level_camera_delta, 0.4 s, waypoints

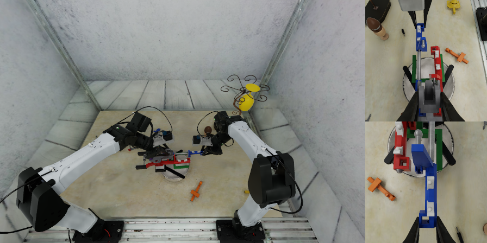R 108 646 362, -51 86 -5, -9 0 100, 22. L -72 585 331, 71 70 5, 8 -1 -100, 24. Camera 792, 0 75 66, 100 0 0

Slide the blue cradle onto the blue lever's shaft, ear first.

R487500500500501500498 L500500500500500500476
